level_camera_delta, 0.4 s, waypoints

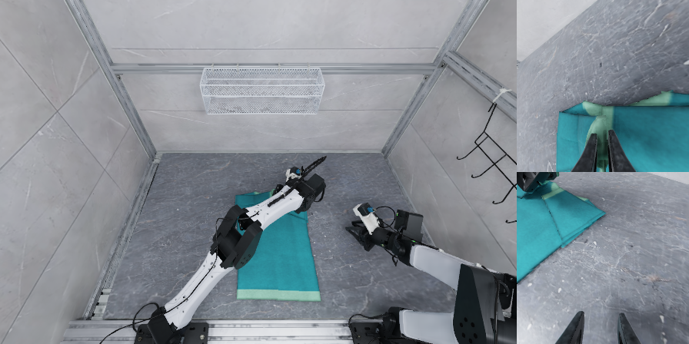R 333 732 362, -51 59 63, 78 1 62, 30. L 71 734 505, -40 65 64, 83 55 -4, 11. Camera 799, 0 77 64, 100 0 0

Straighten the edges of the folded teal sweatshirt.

R508502498496507497499 L508489511509497495489
